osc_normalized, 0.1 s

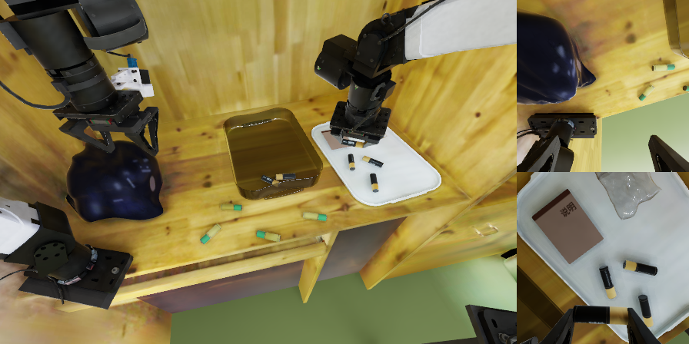R 340 -133 88, 30 -11 -95, -29 -96 2, 49. L 159 279 201, -1 0 -100, -1 -100 0, 85. Camera -77 -5 439, 64 17 -75, 17 -98 -7

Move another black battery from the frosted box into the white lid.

[0.030, -0.074, -0.033, 0.001, 0.007, -0.046, 0.20, 0.000, 0.000, 0.000, 0.000, 0.000, 0.000, -0.80]
